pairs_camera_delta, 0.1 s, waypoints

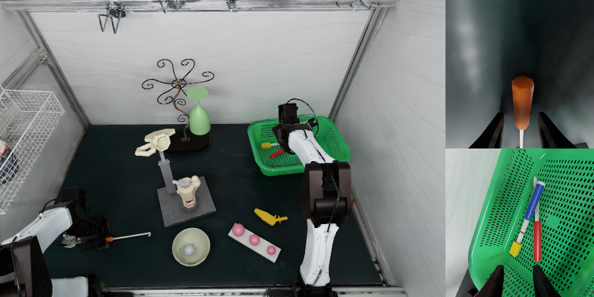R 242 -42 1004, 17 1 99, 47 88 -9, 35. L -395 307 868, 15 55 82, -18 -80 57, 43. Camera 878, 0 -65 -76

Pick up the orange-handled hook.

R: position x=-26 y=+2 z=-35 rotation rx=+3.0 ry=+6.5 rz=-10.4 grip=-1 | L: position x=+0 y=+0 z=+0 rotation rx=+0.3 ry=-0.6 rz=-0.1 grip=+1
